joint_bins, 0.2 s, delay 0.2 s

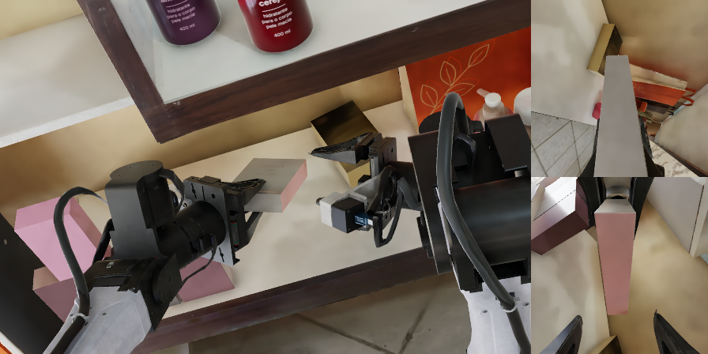R joints -1 94 23 63 -65 -69, 323 -35 150, 44 90 -5, 44 -16 89, 63. L joints -11 55 31 -6 25 -85, 294 48 179, 70 -57 -44, 43 -16 89, 24. Camera -298 -117 850, 67 16 -73, -6 -96 -27

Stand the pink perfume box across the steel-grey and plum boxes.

142 142 135 138 139 132 176 128 128 128 128 128 128 0
